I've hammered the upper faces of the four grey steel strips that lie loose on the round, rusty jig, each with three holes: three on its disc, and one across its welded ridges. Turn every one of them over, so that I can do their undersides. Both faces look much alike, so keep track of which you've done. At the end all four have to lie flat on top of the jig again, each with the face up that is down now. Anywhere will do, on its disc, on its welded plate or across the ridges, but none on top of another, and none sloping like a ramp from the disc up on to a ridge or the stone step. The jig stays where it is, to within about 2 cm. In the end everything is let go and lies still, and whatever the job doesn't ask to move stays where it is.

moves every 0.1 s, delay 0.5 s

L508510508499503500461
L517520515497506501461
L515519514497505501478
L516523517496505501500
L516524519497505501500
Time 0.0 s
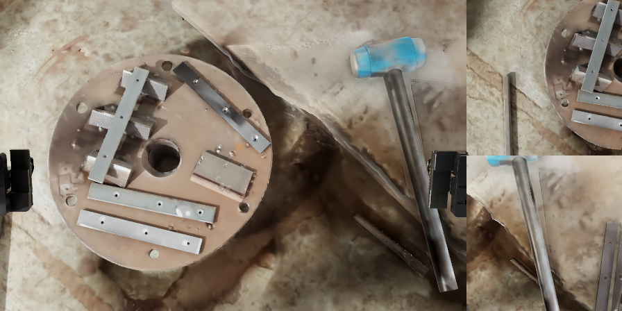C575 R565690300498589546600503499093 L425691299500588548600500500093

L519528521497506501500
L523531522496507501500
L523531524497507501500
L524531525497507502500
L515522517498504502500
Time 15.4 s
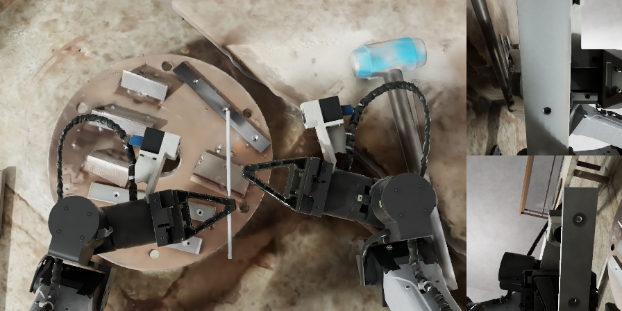C575 R498702302403494522499598522076 L497709291598497520501402479022

R495500504503503500500
R497500504502503501500
R497500504
R497500503
R497500502
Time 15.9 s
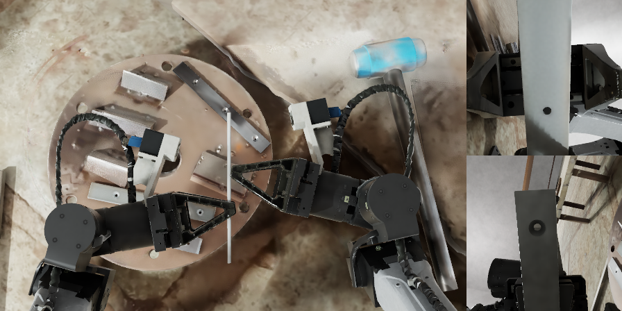C575 R495704302403494522499598522076 L497707290598495519500403475022

R498499502
R499500502
hold
hold
hold
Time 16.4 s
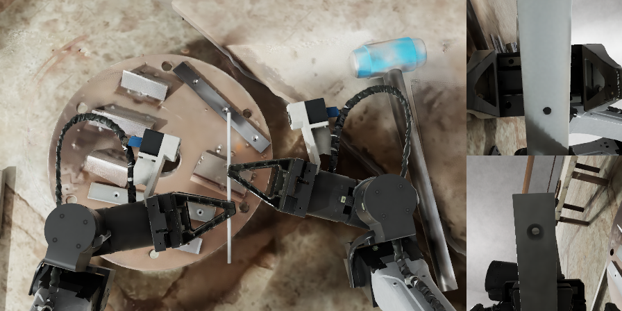C575 R494704302403493523499597523076 L497707290598495519500403475022

hold
hold
hold
R500500499500499499460
R500500499500499499460
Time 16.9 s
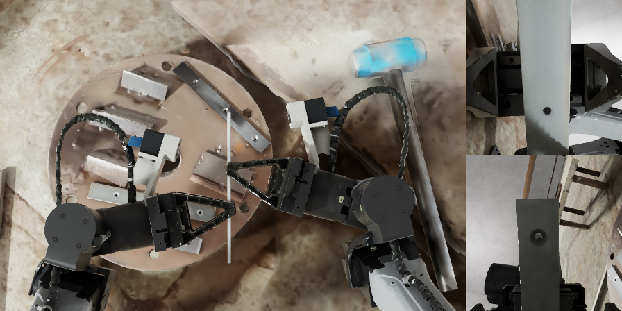C575 R494704303403493525499597524076 L497707290598495519500403475022

R500500499500499499460
R500500499499499500463
R500500499499499500472
R500500499499500500479
R500500500499500500479
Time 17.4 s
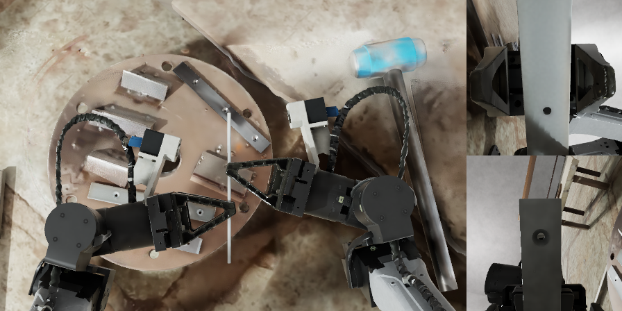C575 R494704303403493525499597524047 L497707290598495519500403476022

R500500500499500500479
L501499500501500500518
L500499500501500500518
L500499500501500500516
R500498500
R500496500 L500502499
R500496500 L500503499
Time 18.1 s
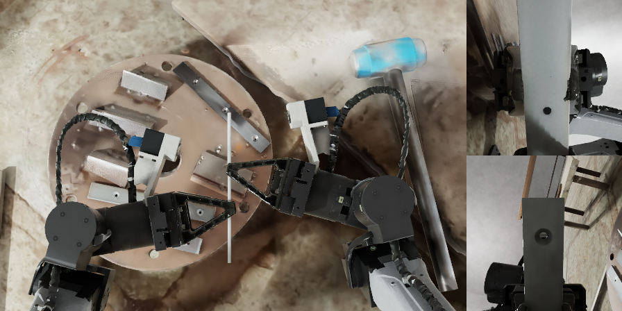C575 R494704303403493525499597525022 L497707290598495519500403476023

R505496500 L493502499
R509496500 L485503499
R508498501504499496490 L479502499499499501500
R505500502507498492490 L477501499
R500503503511496487490 L479500498497499502500
R496504505514495483490 L481502498496499503500
R493510506514494479490 L482501500495498504500
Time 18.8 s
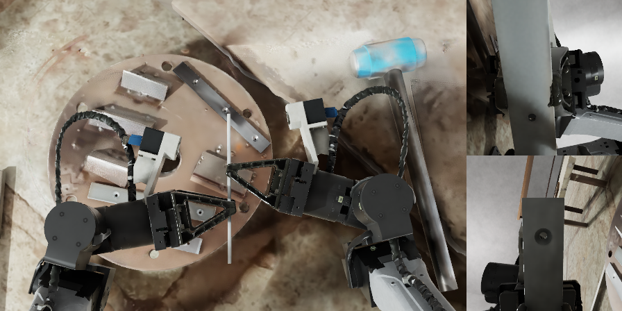C575 R494705303403494524499598522022 L496707291598495519500403474038

R492515503514493476490 L483500503496497504500
R492519501513492475490 L483500506495496505500
R492522498512491473490 L483501507495495505500
R494524499510490472490 L483502506494495506500
R495527500508490471490 L484503506494494506500
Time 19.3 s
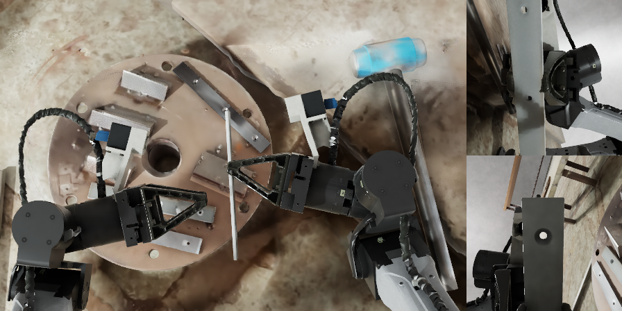C575 R494704304402503521510595531022 L487705292597496523503404472038

R497528499506489471490 L484504505493494506500
R498528496505489471490 L483505504493494507500
R499525496505488471490 L482504505493494508500
R500523497506488471490 L482504505493493508500
R501521498506487471490 L483505504492493509500
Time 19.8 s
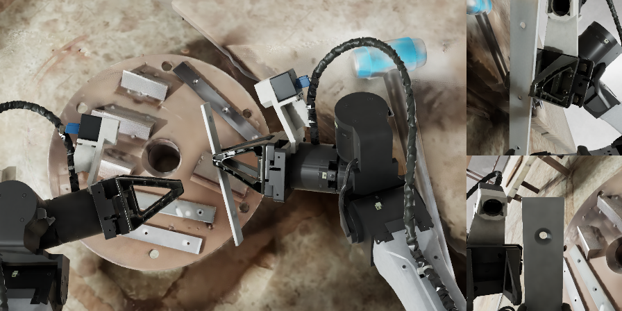C575 R490705307405527515531581550022 L480702296595502531511405471038

R502521498505487471490 L483507503491493510500
R503521498505487471490 L482507503491493511500
R503521498504487471490 L481508503490494511500
R504523498505487471490 L481511502489494511500
R505524499505487472490 L481510502489495512500
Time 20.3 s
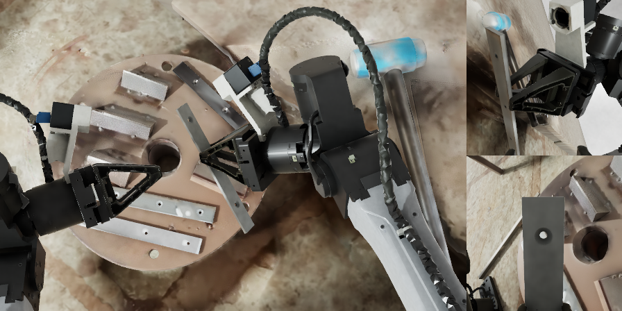C575 R487709309417556508548562562022 L473699300592510538522406473038

R506530499506487472490 L481509501489495512500
R506535501507486472490 L481508500489496513500
R505539503508486473490 L481508499488496513500
R504541505509485474490 L481508498488497513500
R505541506509486477490 L480508498488497512500
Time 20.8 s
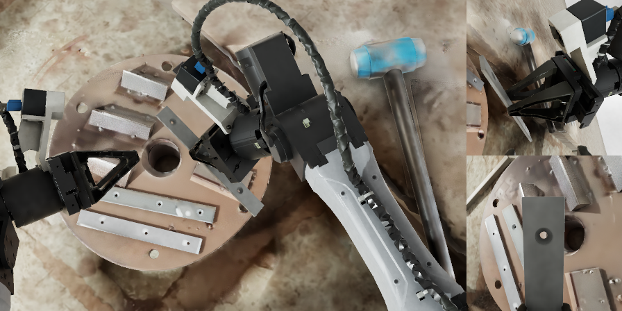C575 R484713312438579504554538575022 L466696304586524546537410477038

R505539506509488480490 L480508497488497512500
R506536505506492486490 L480507497488497511500
R506537503503495491490 L481506497488498511500
R506534501500497494490 L481505497489498510500
R504530501499498496490 L481506497489498509500
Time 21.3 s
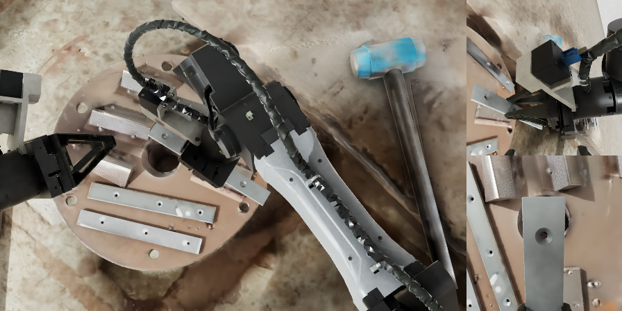C575 R482725313464593505548514587022 L458694308577540549553417483038

R502524501499499497490 L482506496489498508500
R502521501 L483505497489498507500
R502519499498499498490 L485505497490498506500
R503518498497499497490 L486506496490498505500
R503516498497499497514 L491508494491499502500
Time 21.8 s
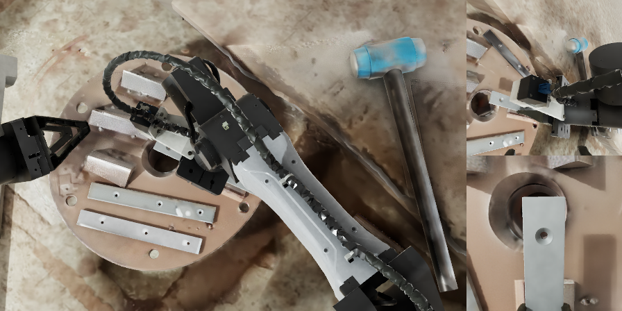C575 R483736314476597509542502591022 L450692311568554550566426489038

R503514498497499497509 L495508493492499500500
R503513497497499497508 L499509492493500499500
R504514496496499497500 L500507493493499498500
R505514496496499497500 L500507494494499498500
R505513496496499497500 L500507494494499498500
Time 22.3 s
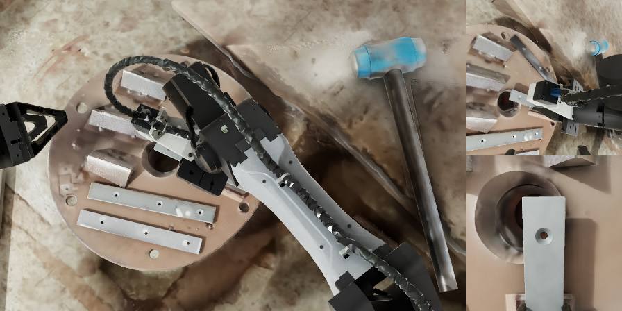C575 R483739314475596510542501591022 L443690313561562549574433493038

R504510496497499497500 L500506495495499498500
R503495496497500498500 L500505496496500499500
R503480497498500498500 L501503498497500499500
R503474498 L501502499
R499464489502498501500
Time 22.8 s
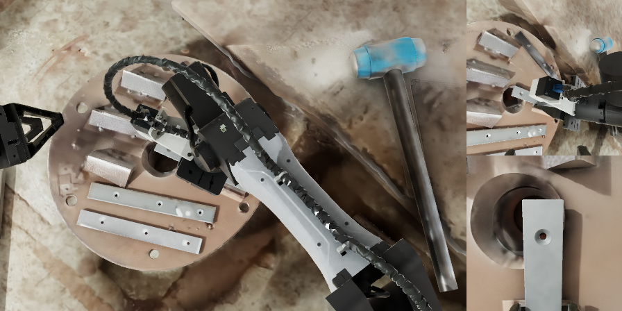C575 R483740315475596510541501591031 L442691312560564548575434495038

R495459479506495504500
R494460474507494504500
R485458472508491505508
R480461477508491505508
R479469480506492503505
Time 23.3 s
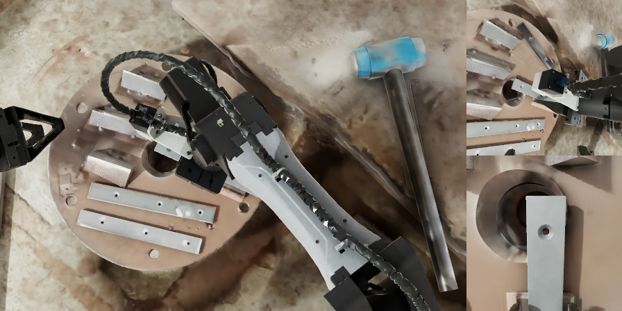C575 R483737314477597508540502591031 L442693311561565545574433498038

R484474486505494502500
R486476491505495503500
R488482495504496502500
R489486495504497502500
R488487496503497502500
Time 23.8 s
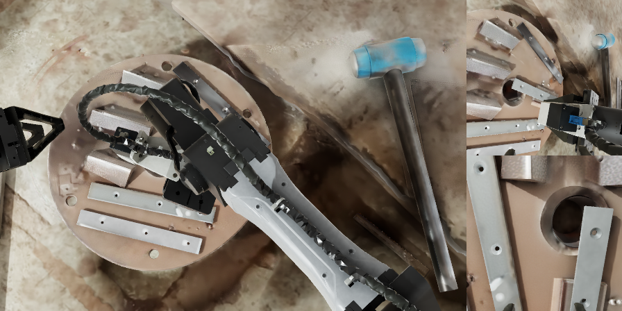C575 R477731304475597508530499596038 L442693311561565545574433498038

R488489497503497501500
R488490498503498501500
R489490497503498501500
R490490497503498502500
R492488499503499502500
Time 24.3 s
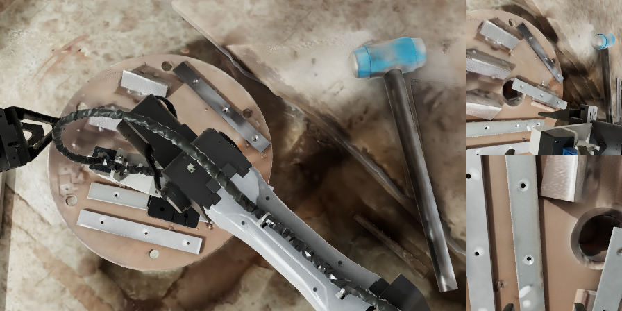C575 R473729301475596508524498597038 L442693311561565545574433498038

R493487501503499502500
R494487502503500503500
R495486502503500503500
R496486501503500503500
R496486501503500503500
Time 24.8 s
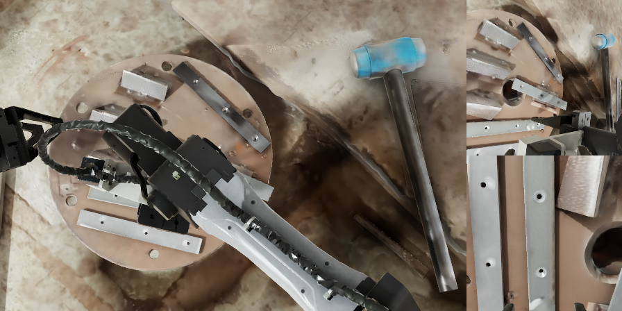C575 R470731299476597508521497598038 L442693311561565545574433498038

R496486501502500503500
R497487501502500503500
R499490500
R501494499
R501495499
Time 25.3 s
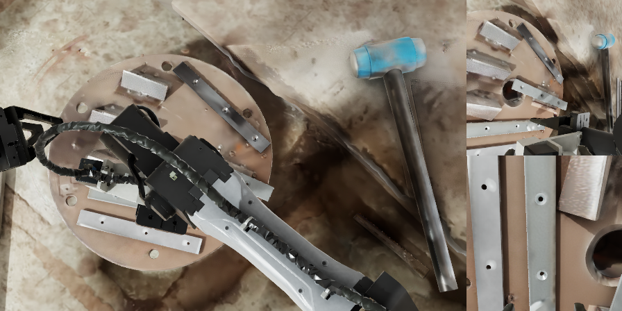C575 R469731299477597508520497598038 L442693311561565545574433498038

R501495499
R501495499
R500497499
hold
hold
hold
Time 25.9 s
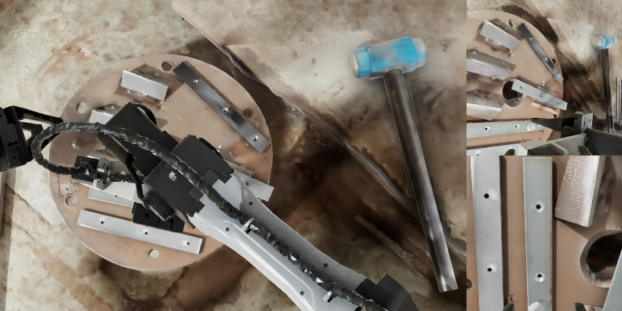C575 R468729300475596509520496598038 L442693311561565545574433498038

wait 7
R498513499497500497500
R496524499495500494500
R496533499493501492500
R498540500493501491500
R501536499493501492500
R502527500495501494500
R502522500496501495500
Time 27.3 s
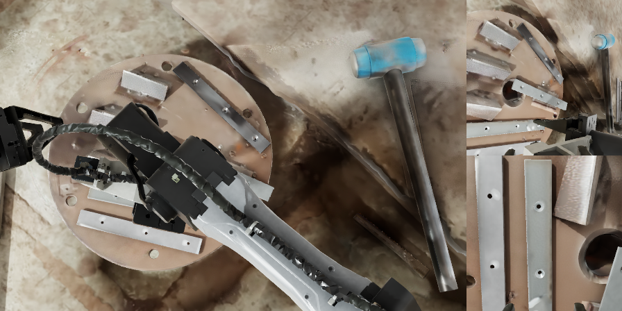C575 R468728299475596509520496598038 L442693311561565545574433498038

R502521500496501495500
R502520500496501495500
R502519500496501495500
R502515500497501496500
R501512500498501497500
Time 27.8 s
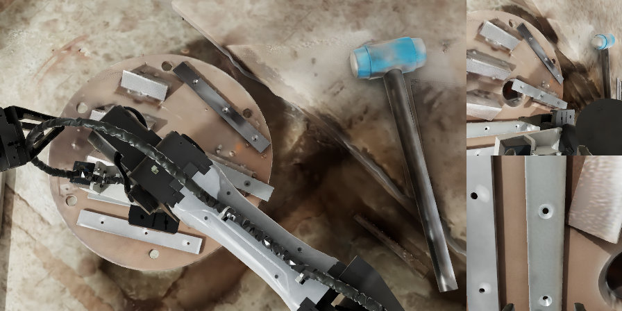C575 R467737299481598503519500598038 L442693311561565545574433498038

R501510500
R501510500
R502510500498501498461
R501510500498501498461
R501509500498501498477
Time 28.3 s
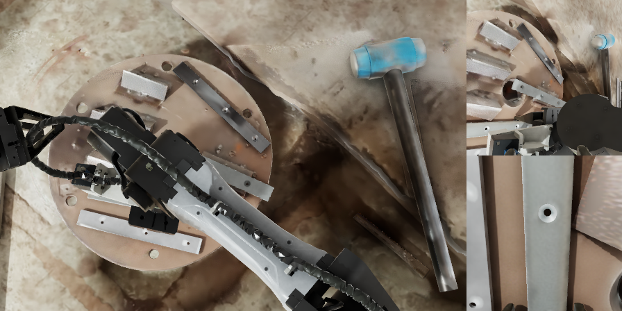C575 R468741299484599501519502598038 L442693311561565545574433498038

R502509500498501498477
R502509500499501498477
R501494500500500499490 L501499502501499499538
R501478501500500500490 L503498504502498497538
R501471501501500501490 L504498505502498496521
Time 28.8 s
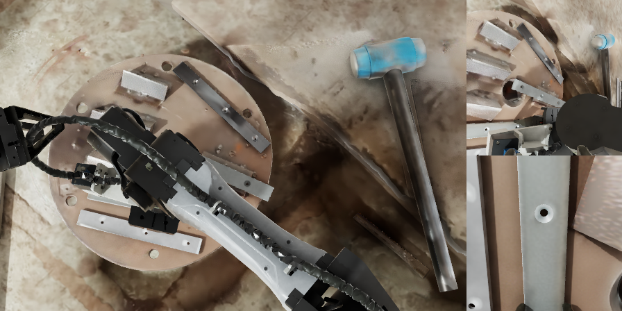C575 R468741299485599501520502598023 L442693311561565545574433498038

R503459498500504506490 L508499506502498493500
R507449494499507511490 L513500508502498491500
R510443491496511517490 L517500510503497488500
R511433490496514522490 L519498511505497486500
R514434490495516525490 L519496511506497485500
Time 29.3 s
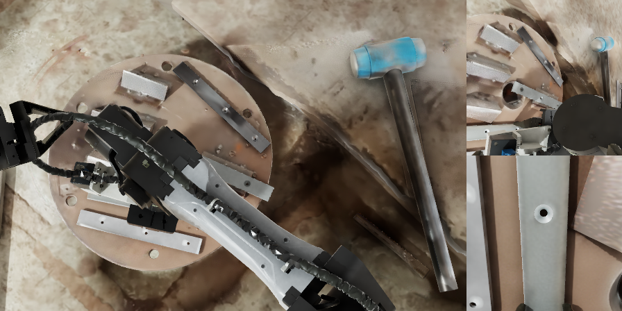C575 R467740299486599499520503598023 L442691312560564548574433498076

R512442489494517527490 L519494512507497484500
R508454489493516528490 L520494511508498483500
R504462492494516528490 L521495510508499483500
R500464496495515530490 L521495508508501483500
R498464499496515531490 L522494508509502484500
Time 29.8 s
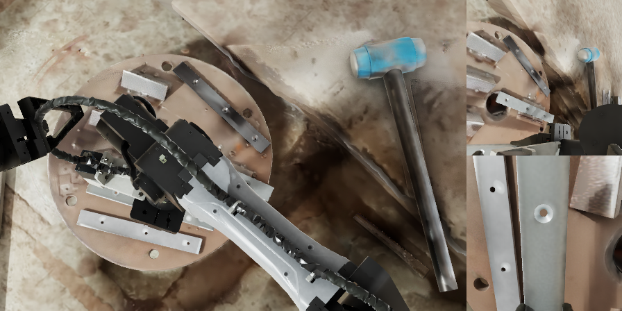C575 R470730297476597496530512595023 L447691314564557552567426499076

R498463501497515533490 L521494506508503484500
R498462502498514533490 L521495505508504485500
R498461502499513534490 L520494503508506485500
R498460503500513535490 L520494502508507486500
R499461504500512535490 L520495500508508486500
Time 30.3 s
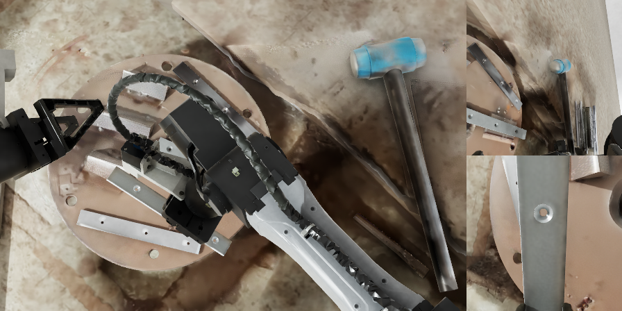C575 R477723292451587492547535581023 L455691315572539558551414494076

R501460505500512535490 L520494498508509487500
R502460507501511535490 L520495496507510488500
R503460507501510535490 L519494494507510489500
R504458508501509535490 L519496493506511490500
R505456509502508535490 L520498491505511490500
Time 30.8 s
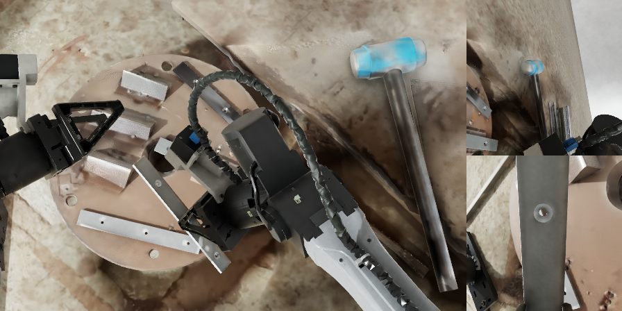C575 R481723290427568496551557564023 L463691315580522556535407487076

R507452509501507535490 L520501490505512491500
R509449508501506534490 L521505490504512492500
R511446508501505533490 L521508491502511492500
R514445507501504532490 L522510490502510493500
R515444505501503529490 L522511489502509494500
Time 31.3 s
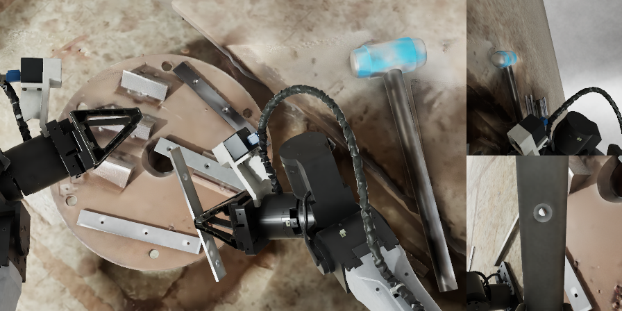C575 R485723291412546504543577547023 L469691313587509548521404481076

R517447504500502525490 L522511489502508494500
R516451502501501521490 L524512491502507495500
R516455500502501517490 L526515492501505496500
R511462497506500512490 L527516496501502497500
R507468495509500508490 L524517501
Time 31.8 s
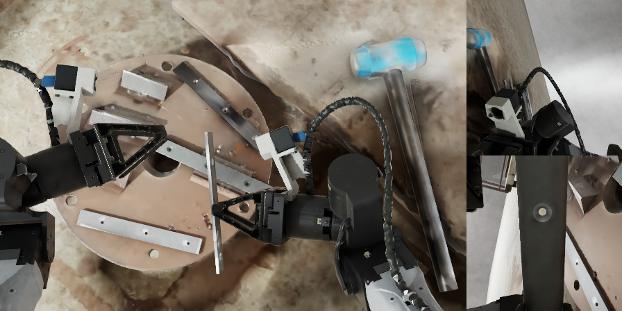C575 R490719294402518513521594527023 L478692309593499536508403477076

R504474495511500506490 L519517506501497498500
R504478496512501504490 L515517508500495499500
R504480497512501504490 L509515508500495499500
R504481497512501503490 L507513507500495500500
R504483498511501503490 L506514507501495500500
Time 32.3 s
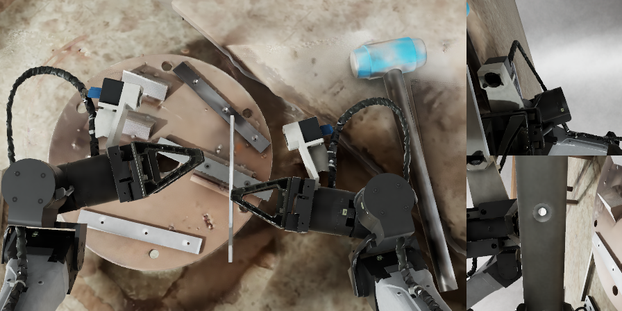C575 R495711296401500515502599514024 L490696303597494523500403475076

R503486498509501502490 L508515506500496500500
R502490498507501501490 L508516505500496500500
R501495499503501500490 L507516505500496500500
L507515505500496500500
R500502501 L506514506500496500500
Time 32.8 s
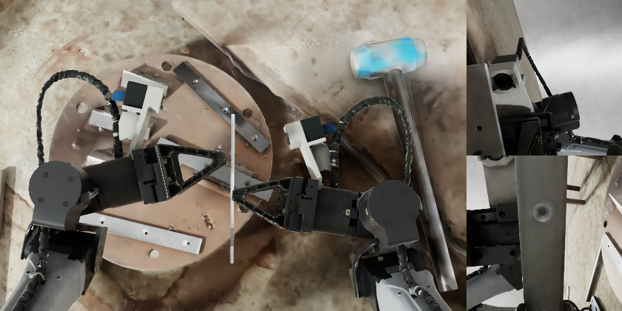C575 R496708295401497515500598518024 L494698303597493524499403475076

R500503502 L503512505500496501500
R500503502 L501511505501496501500
R500503502 L500511504501497501500
R500502501 L500511504
L500511504
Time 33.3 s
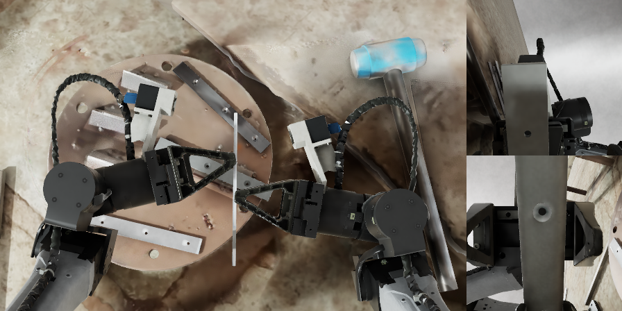C575 R496705294401495515498597525024 L498700303597493524499403476076

L500510503
L500506502
hold
hold
hold
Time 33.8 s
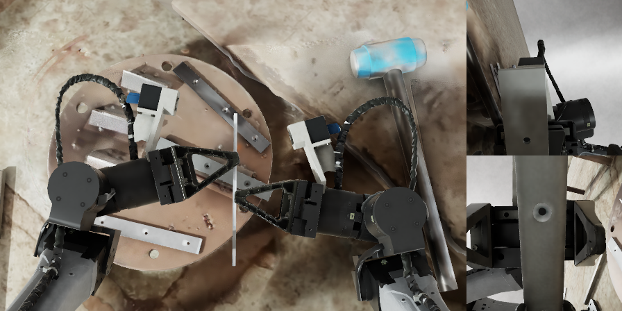C575 R496706294401496515499597524024 L498701304597493525499403475076

hold
hold
hold
L500500499499500500460
L500500499499500500460
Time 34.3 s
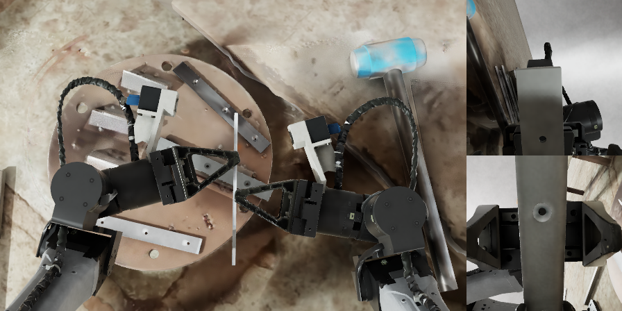C575 R496706295401496515499597523024 L498703305596493527500403474076

L500500499499500500460
L500500500499500500463
L500500500499500500472
L500499499500500500478
L500499499500500500478
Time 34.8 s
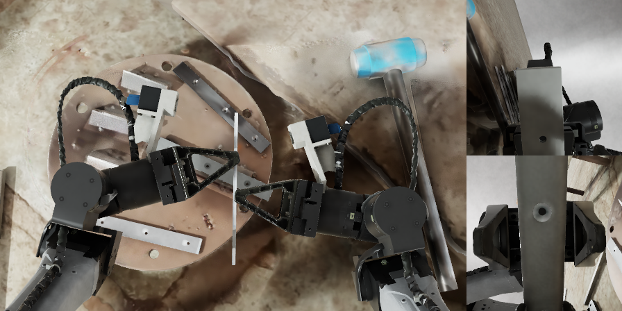C575 R496706295401496516499597523024 L498703305596493527500403474037

L500499499500500500478
R500500501500500501517
R500500500500500501517
R500500500500500501515
R499503501 L500497500
R499505501 L499496500
R499505501 L499496500
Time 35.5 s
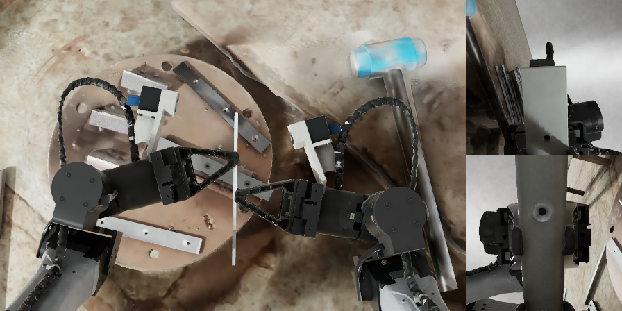C575 R496705295401496515499597524024 L498703305596493527500403475023

R504504500 L495496500
R509503500 L491496500
R509504500500499498500 L486500502502499504490
R506504499502497497500 L482504505502498508490
R500506497504496495500 L481509508502497514490
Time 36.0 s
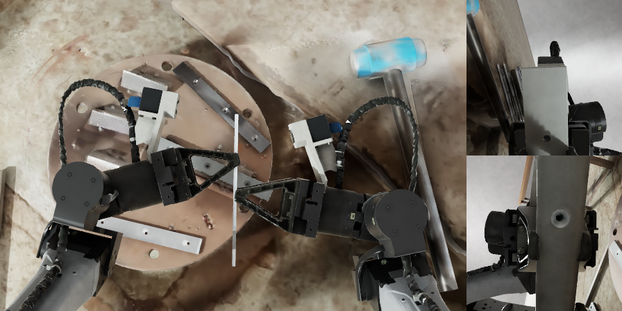C575 R496704295401494516498597525039 L498704305596494527501403477023

R497506497506495493500 L482512512502497517490
R494505497508495492500 L484515516501497521490
R491502496511494491500 L484521517500497524490
R489503494512494490500 L483524516498498527490
R486505492512493489500 L480525515497499529490
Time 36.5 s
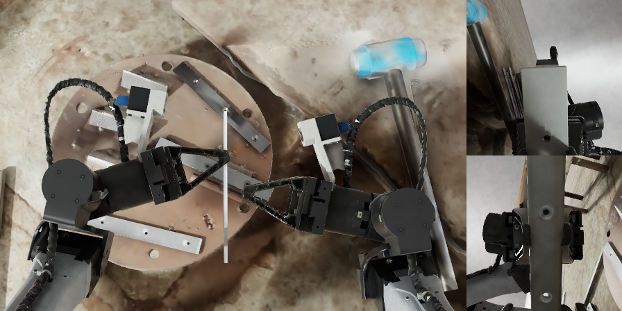C575 R499706296402496517500597524039 L493705306595499531507403475023

R486507492512493487500 L478526515495500530490
R487508492512493486500 L477529514492501530490
R487508492512493485500 L476532512490502530490
R488509490513492484500 L474530510489503530490
R489509489513492483500 L473526509490503530490
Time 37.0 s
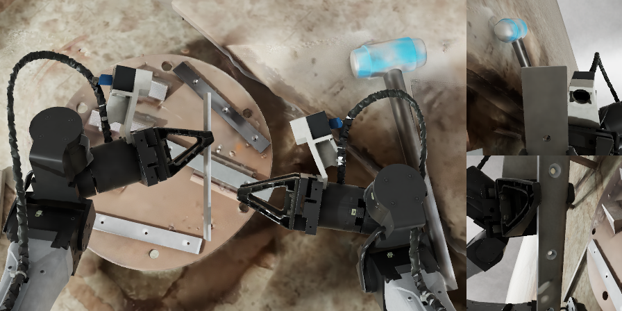C575 R496708296401505513509593534039 L487706314590523537535411470023

R489510489513491482500 L473524509490503530490
R490511489512491481500 L473523508489503529490
R490513489511490480500 L473523509489504529490
R491514489511490479500 L472524508489504529490
R492514489511489478500 L472524508489503529490
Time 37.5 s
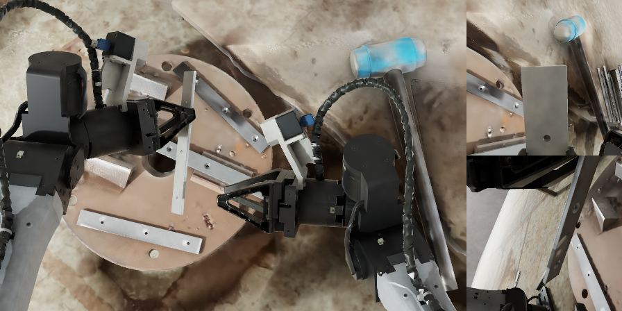C575 R491710296402519509520586548039 L480711322577552537562427472023

R493513488511489478500 L473525507490503529490
R494513489511489478500 L475525507491503529490
R494513488510489477500 L474530508492503529490
R495512489510488477500 L473534509493503530490
R495511489510488478500 L474538509494502527490
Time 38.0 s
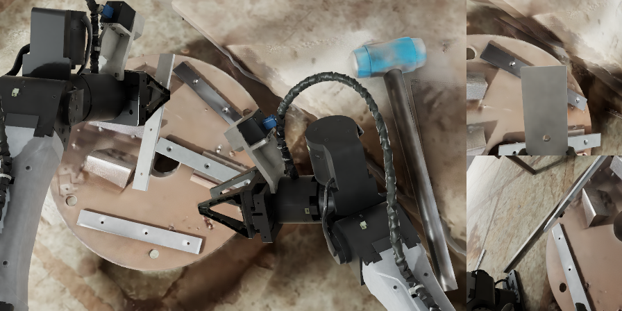C575 R486712294409541504534568565039 L469716331551580532586456474023

R496511489509489478500 L476540510495502524490
R497511489509490479500 L482537506496501516490
R497510489508490479500 L488537504497501509490
R497509490508490481500 L493534500497500505490
R497508491507491482500 L497530500497500503490
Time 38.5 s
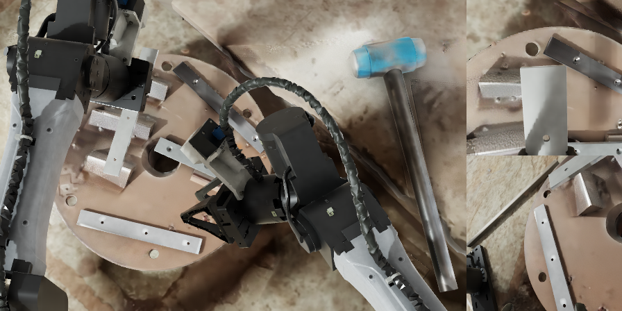C575 R481715293422563502540547579039 L461724336521594528595487471023

R497508490506492483500 L499523501
R497507491505492484500 L500520502
R497506491504493487500 L500519500
R498505491503494489500 L500517499497500500490
R501503492501496492500 L500515498496500500514
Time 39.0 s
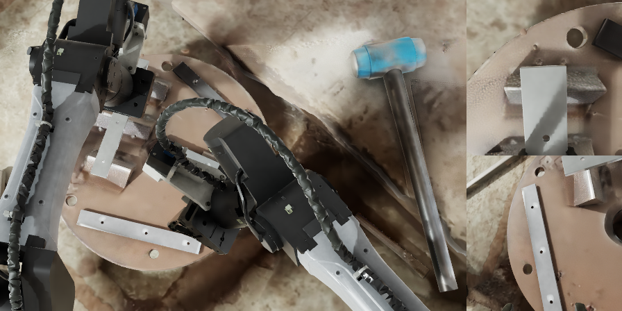C575 R477718291437577503540529587039 L457734337509596526595499470023

R502501493500497495500 L500513498496500500510
R503499494499497497500 L500512498496500500508
R502499493498497497500 L500513497496500500500
R501498492498497498500 L500513497495500500500
R501498492497497498500 L499513496495500500500
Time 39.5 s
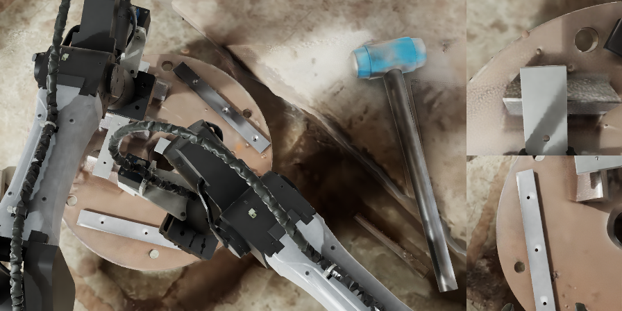C575 R474721290450586506537515592039 L457737338509596528595500470023

R500498493498498499500 L500511496496500500500
R496500494499497497500 L500491498
R492503495501496495500 L500471499
R491503498502496495500 L500465501
R490505500504496492500 L500463496500499496500
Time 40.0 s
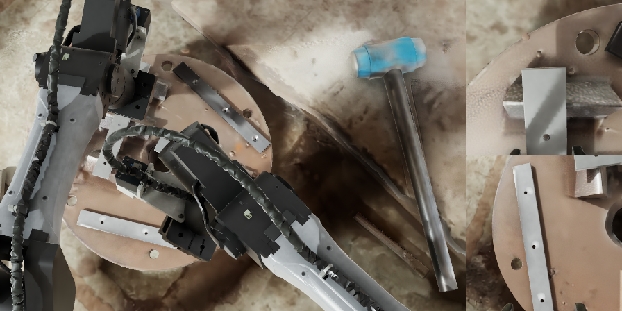C575 R475721290452587506537514592039 L457739338509596527595500470033

R491506501505496491500 L499471486497499493500
R492505501505497492500 L499479483496499493500
R494506501505497491515 L500475483498499491500
R496506502504497491515 L501471486500499489500
R494506502504497492509 L502468487502499488500
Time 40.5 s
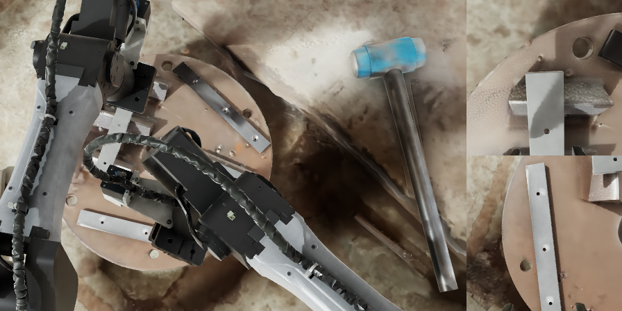C575 R472722288456590504532512594039 L457731340509596528595500470033

R496506501504498493500 L503467489503499489500
R498507501503499494500 L504469490503499491500
R498507502503499494500 L504472490503500492500
R497507503503499495500 L503473490503499492500
R496508502503499495500 L502473490503499492500
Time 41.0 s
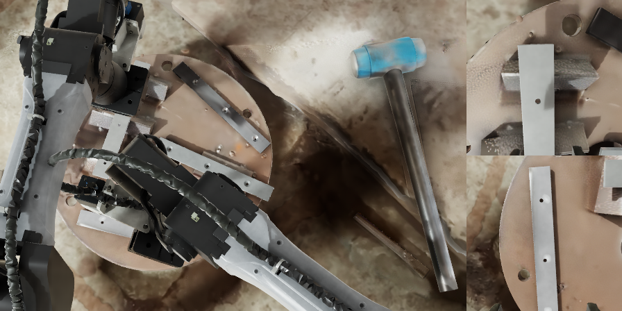C575 R467723288464593506527504596054 L457730335516597519595490472032

R496508501503499495500 L502473490503499492500
R498506501502499497500 L502477491503499493500
R500503502 L502480493503500495500
R502502502 L502482494503500496500
R502501502 L502484495503500497500
